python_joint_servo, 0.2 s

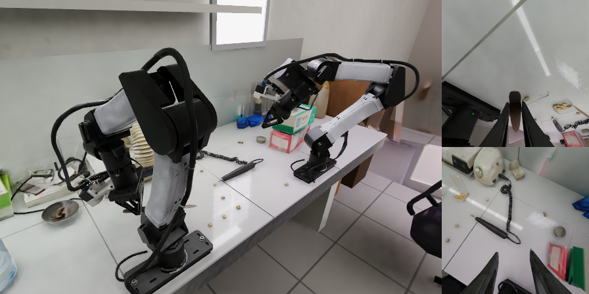R joints 55 41 45 -59 18 20, 153 -179 183, 56 28 -78, 48 -87 4, 45. L joints 9 72 42 -65 7 -46, 158 314 66, -6 -14 -99, 83 -56 2, 18. Camera -350 476 519, 66 -58 -48, -65 -76 2
right.servo_j([0.957, 0.719, 0.790, -1.037, 0.307, 0.350])
right.gripper.move(0.045)
left.servo_j([0.156, 1.250, 0.729, -1.143, 0.130, -0.811])
left.gripper.move(0.018)

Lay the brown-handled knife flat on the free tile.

right.servo_j([0.957, 0.719, 0.790, -1.037, 0.308, 0.350])
left.servo_j([0.262, 1.332, 0.718, -1.082, 0.103, -0.717])
left.gripper.move(0.004)
